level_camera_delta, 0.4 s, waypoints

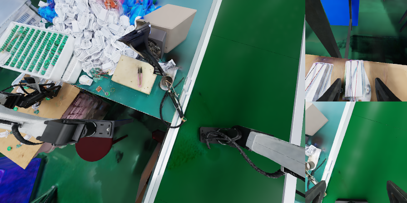R 363 136 184, 0 90 44, 100 3 -5, 94. L -700 561 213, 31 52 80, 94 -3 -34, 53. Camera 442, -2 99 17, 100 2 0

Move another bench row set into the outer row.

R500500500 L495503502500498502501
